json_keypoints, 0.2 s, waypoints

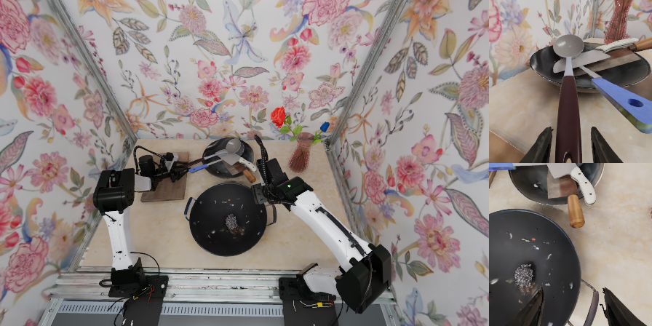R 295 -144 203, 53 20 -82, 35 -94 0, 64. L 510 217 68, 50 -85 -16, -86 -50 0, 39. Camera -124 -72 875, 64 0 -77, 1 -100 1
{"right": {"points": [231.2, -167.1, 301.6, 280.5, -104.4, 202.6, 309.7, -182.9, 202.9]}, "left": {"points": [450.7, 319.2, 88.0, 484.6, 202.0, 68.4, 535.9, 231.8, 68.2]}}

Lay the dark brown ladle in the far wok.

{"right": {"points": [231.1, -167.2, 301.5, 280.3, -104.4, 202.4, 309.6, -183.1, 202.7]}, "left": {"points": [433.2, 350.9, 104.4, 467.0, 233.6, 85.3, 518.0, 263.3, 84.5]}}
